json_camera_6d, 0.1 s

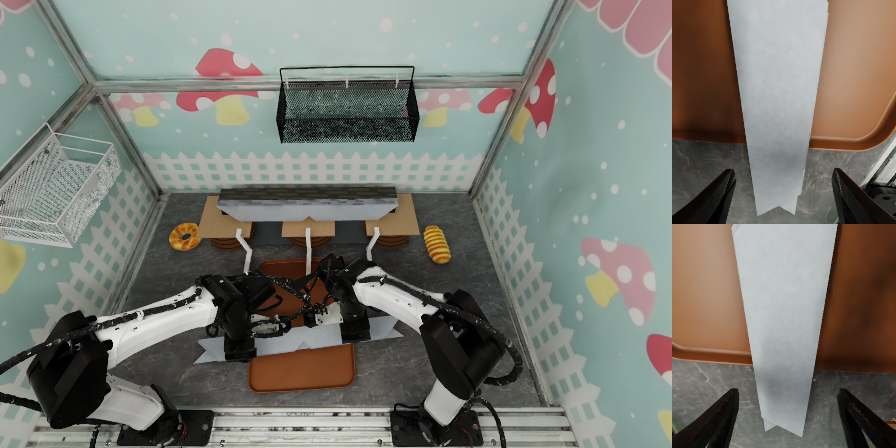R 39 258 863, 1 61 79, -15 -78 60, 78. L -222 292 836, -2 62 79, 14 78 -61, 78. Camera 894, 0 -63 -78
{"right": {"position": [0.039, 0.258, 0.863], "rotation": [-0.989, 0.125, -0.084, -0.150, -0.783, 0.604], "gripper": 0.078}, "left": {"position": [-0.222, 0.292, 0.836], "rotation": [0.990, -0.097, 0.106, 0.142, 0.781, -0.608], "gripper": 0.078}}

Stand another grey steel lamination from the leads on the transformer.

{"right": {"position": [0.043, 0.269, 0.876], "rotation": [-0.990, 0.116, -0.083, -0.142, -0.768, 0.624], "gripper": 0.078}, "left": {"position": [-0.220, 0.297, 0.851], "rotation": [0.989, -0.110, 0.102, 0.150, 0.769, -0.622], "gripper": 0.078}}
